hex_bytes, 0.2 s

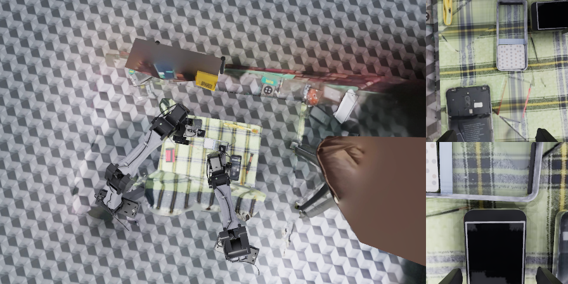R 32 1307 -36, 7 96 28, 99 -3 -15, 65. L -100 1211 105, 45 89 -9, -19 0 -98, 69. Camera 1331, 0 100 5, 100 0 0

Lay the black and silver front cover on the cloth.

86882070B87F8488574978008008008008008003E7
